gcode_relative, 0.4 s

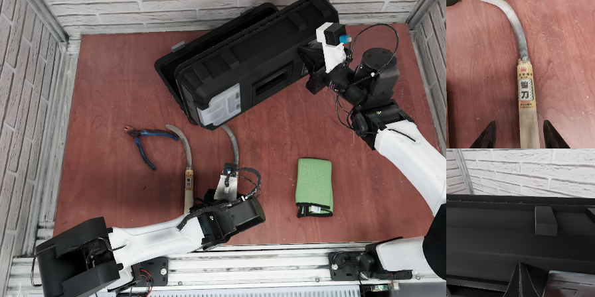R 461 -132 283, 77 61 -19, 62 -79 -2, 0. L 188 47 52, 59 -12 -80, -21 -98 -1, 50. Camera 10 50 915, 33 1 -94, -3 -100 -2

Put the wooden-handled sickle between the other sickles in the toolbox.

T2 G91 G1 X-0.3 Y-1.2 Z-2.0 A0.0 B-0.2 C-0.1 S50.1
